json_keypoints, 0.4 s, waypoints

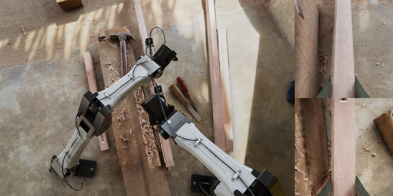R 279 -40 85, 37 11 -92, 29 -96 0, 32. L 521 33 63, 60 21 -78, 29 -96 -3, 33. Camera 148 -13 771, 26 5 -96, 12 -99 -1
{"right": {"points": [235.2, -52.5, 196.1, 271.9, -14.8, 85.2, 286.8, -64.3, 85.4]}, "left": {"points": [449.7, 8.5, 155.8, 528.8, 7.7, 61.7, 513.5, 58.6, 63.4]}}

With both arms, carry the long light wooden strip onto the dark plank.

{"right": {"points": [192.5, -63.3, 259.9, 244.7, -38.3, 154.4, 250.3, -57.5, 154.5]}, "left": {"points": [413.0, -2.6, 221.3, 492.1, 13.0, 131.8, 486.5, 32.2, 132.5]}}
